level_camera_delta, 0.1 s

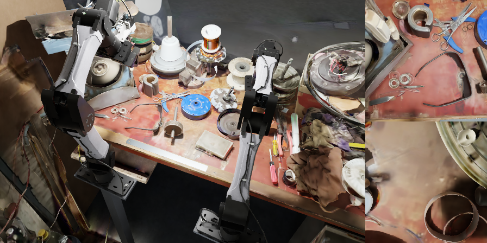R 292 904 895, 5 97 24, 100 -3 -9, 30. L -192 678 838, 19 87 45, 90 2 -43, 92. Camera 999, 0 77 64, 100 0 0

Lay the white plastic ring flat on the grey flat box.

R503527502497501503501 L500500500
